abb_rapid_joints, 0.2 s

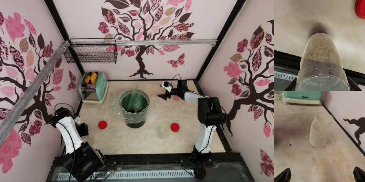R joints 4 116 77 2 -53 -45, 494 -136 138, 42 83 -36, 91 -37 21, 90. L joints 40 69 60 -82 0 22, 132 417 142, 0 -1 -100, 32 -95 1, 66. Camera -131 73 881, 65 -1 -76, -2 -100 0
T_ROB_R: MoveAbsJ [3.7,116.4,76.7,2.0,-53.4,-44.9], vmax, fine, tool0;
T_ROB_R: g_MoveTo 90.4;
T_ROB_L: MoveAbsJ [39.7,68.8,59.6,-81.7,0.1,21.6], vmax, fine, tool0;
T_ROB_L: g_MoveTo 65.6;

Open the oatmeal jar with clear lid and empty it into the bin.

T_ROB_R: MoveAbsJ [4.6,104.3,76.3,-10.1,-55.0,-52.7], vmax, fine, tool0;
T_ROB_R: g_MoveTo 91.4;
T_ROB_L: MoveAbsJ [37.8,67.5,68.5,-87.4,4.6,16.9], vmax, fine, tool0;
T_ROB_L: g_MoveTo 25.1;
